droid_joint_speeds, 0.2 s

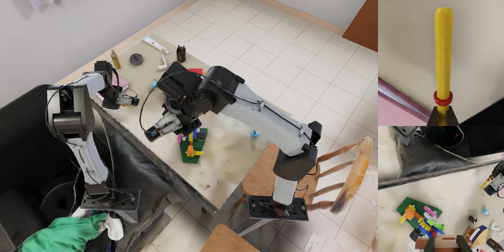R joints 68 105 126 -82 -2 -67, 151 74 307, 15 45 -88, 67 61 42, 23. L joints 8 110 76 -38 2 106, 416 360 50, 30 0 -95, -94 15 -29, 9. Camera -189 0 857, 53 3 -85, 5 -100 -1

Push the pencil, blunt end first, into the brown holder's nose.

[0.00, 0.00, 0.00, 0.00, 0.00, 0.00, 1.00, -0.08, -0.22, -0.32, 0.72, 0.29, -0.06, 1.00]
